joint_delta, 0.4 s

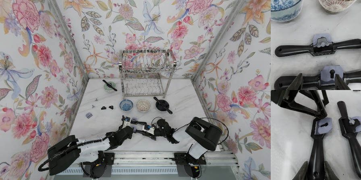R joints 48 97 17 44 -28 -20, 170 -5 13, 15 84 -52, 99 -16 3, 26. L joints -60 66 16 3 -26 -32, 201 108 40, 69 -31 -65, -34 -94 9, 52. Camera -113 69 887, 62 -1 -78, 0 -100 1

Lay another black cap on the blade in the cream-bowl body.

R500502500498505505474 L733413555348723686508
